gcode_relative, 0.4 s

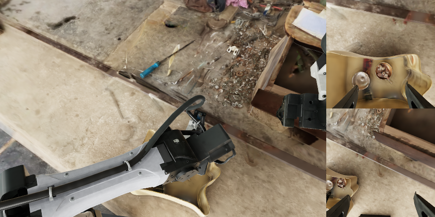R 278 -262 318, 47 2 -88, 0 -100 -2, 92. L 226 -21 160, 46 -6 -88, -22 -97 -5, 67. Camera 9 2 729, 53 9 -85, 12 -99 -3

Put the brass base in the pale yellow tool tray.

T2 G91 G1 X1.8 Y-0.4 Z1.6 A0.0 B0.0 C-0.3 S66.8
